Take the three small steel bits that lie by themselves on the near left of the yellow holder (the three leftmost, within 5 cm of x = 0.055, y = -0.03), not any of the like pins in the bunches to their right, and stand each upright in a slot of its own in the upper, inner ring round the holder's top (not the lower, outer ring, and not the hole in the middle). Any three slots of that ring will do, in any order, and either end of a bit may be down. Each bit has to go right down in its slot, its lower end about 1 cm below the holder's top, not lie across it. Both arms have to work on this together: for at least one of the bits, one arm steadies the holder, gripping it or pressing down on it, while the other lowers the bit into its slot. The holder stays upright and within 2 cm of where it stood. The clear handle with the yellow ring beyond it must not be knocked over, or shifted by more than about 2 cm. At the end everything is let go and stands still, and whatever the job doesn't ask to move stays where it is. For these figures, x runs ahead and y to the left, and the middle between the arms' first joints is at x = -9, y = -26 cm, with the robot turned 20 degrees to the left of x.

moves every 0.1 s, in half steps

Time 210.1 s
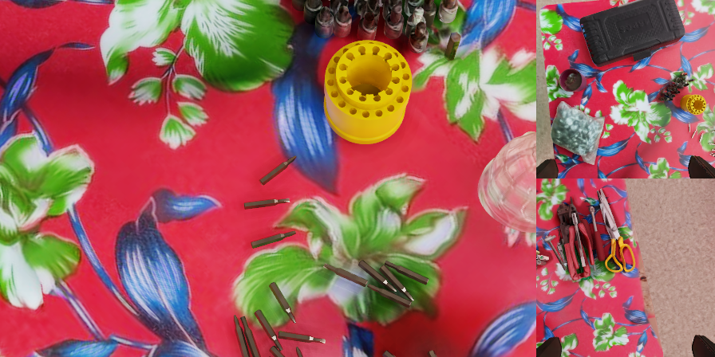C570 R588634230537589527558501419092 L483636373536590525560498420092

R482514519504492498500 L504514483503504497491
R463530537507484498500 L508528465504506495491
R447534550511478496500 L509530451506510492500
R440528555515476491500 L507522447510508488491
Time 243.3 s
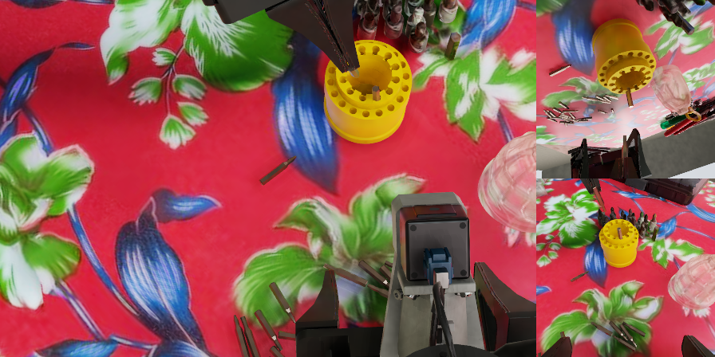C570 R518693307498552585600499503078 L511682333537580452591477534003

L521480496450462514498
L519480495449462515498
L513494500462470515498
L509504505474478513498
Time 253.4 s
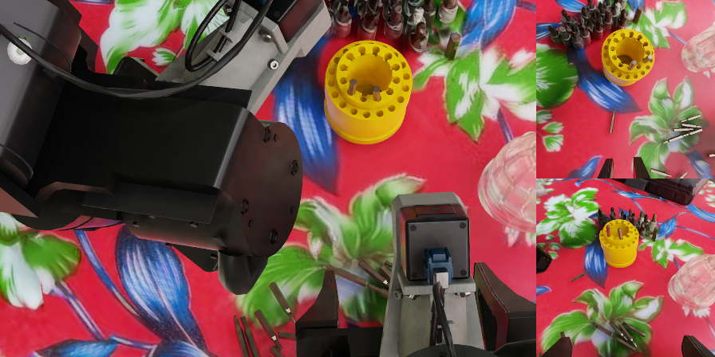C570 R518693307498552585600499503078 L498692323546583532572486432015

L496514515559530491500
L496518517558528492500
L496520517555526493500
L496514517548520495500
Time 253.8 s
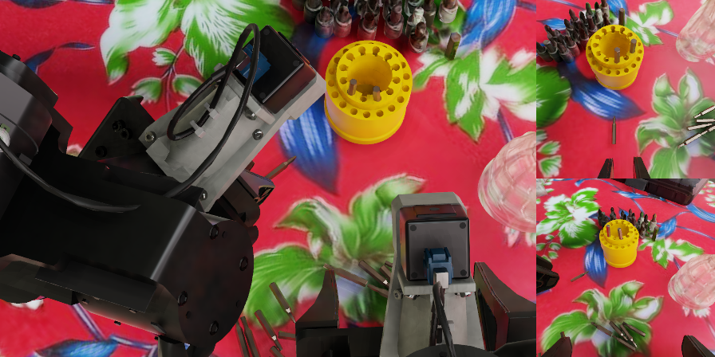C570 R518693307498552585600499503078 L498698322555573541561498421015

L499508520534510496500
L502502520521502496500
L505502517511498496500
L503502515508496496500
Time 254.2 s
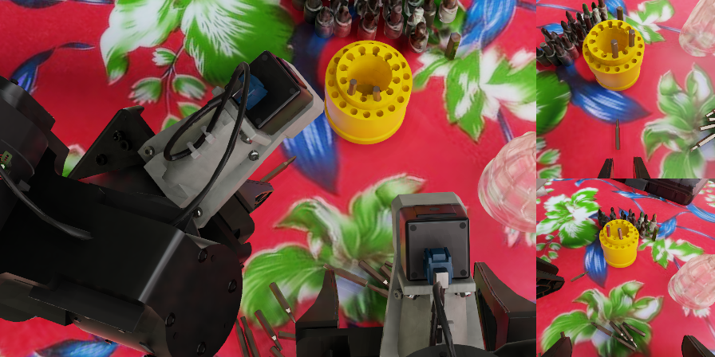C570 R518693307498552585600499503078 L498701323557570543559502419015

L503504515507496495500
L503506515504494495500
L501506514504494495500
L501500511504496498500
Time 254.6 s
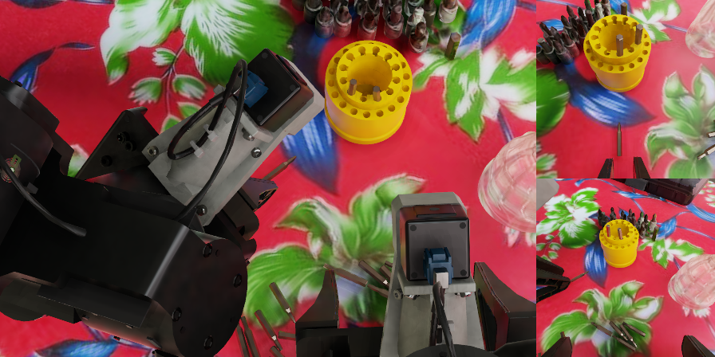C570 R518693307498552585600499503078 L499703324557570544561501421015

L500496510
L501492508505498497500
L502492507505498497500
L502492507505498497500
L502492507505498497500
L502490507505498497500
L502490507505498497500
L502490507505498497500
L502490507505498497500
L502490507505498497500
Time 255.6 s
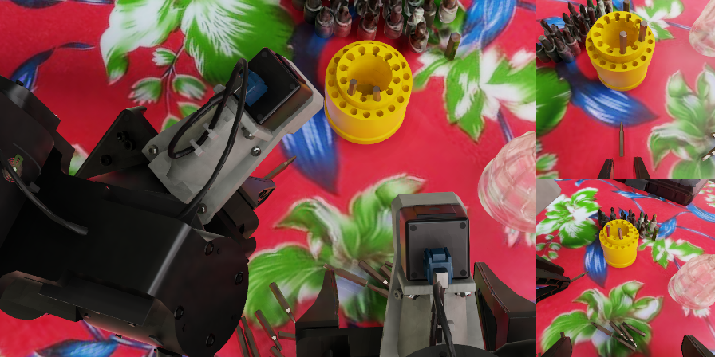C570 R518693307498552585600499503078 L498704325556570544561501421015

L502492507505498497500
L502492504
L500494503
L502496501
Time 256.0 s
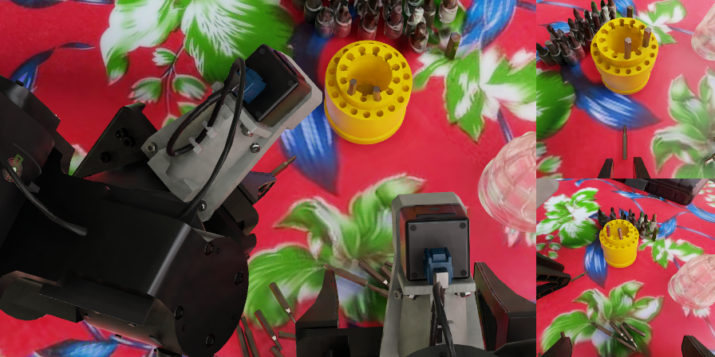C570 R518693307498552585600499503078 L498703325556569546562502421015

L503496500
L503496500
L503496500
L501496498
L501496498
L503496500
L503496500
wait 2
L506502502
L507508503
L507514508
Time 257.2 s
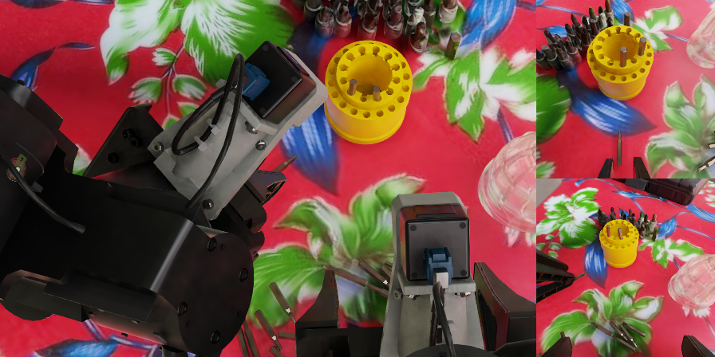C570 R518693307498552585600499503078 L500703325558567546562499422015

L501518508
L498520506503502505500
L497524503
L495524503501502506500
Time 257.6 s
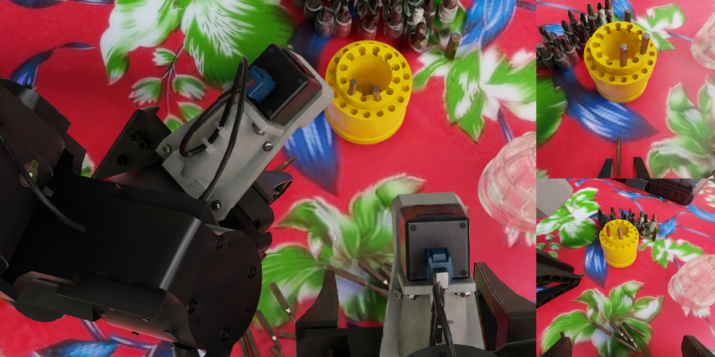C570 R518693307498552585600499503078 L501705326558567546563499422015

L492518504502502507500
L493512502
L497508500
L497508500
L497508500
L497506500
L497506500
L497506500
L497506500
L497506500
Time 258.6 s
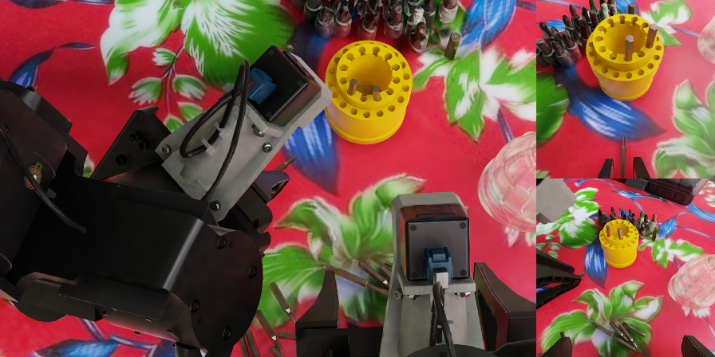C570 R518693307498552585600499503078 L500706327557567547563501422015

L496506499
L497506497
L498506499
L498504499
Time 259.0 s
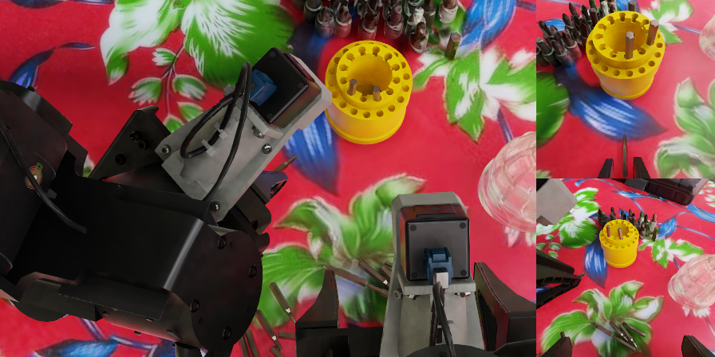C570 R518693307498552585600499503078 L500706327557568547563502422015

L498504499
L498504499
L498504499
L498504499
L498504499
L498504499
L497502497
L497504497
L498502499499500502484
